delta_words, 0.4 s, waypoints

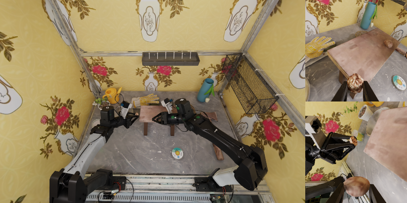R 6 627 377, -88 43 20, 48 80 35, 35. L -119 658 425, 73 39 56, 66 -23 -71, 22. Camera 890, -2 77 63, 100 2 0

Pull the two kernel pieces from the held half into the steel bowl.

R left 19 down 19 away 77 tipaway 18 ccw 3 tipright 31 close 6 L left 86 down 44 away 83 tipnear 20 ccw 24 tipleft 16 close 5
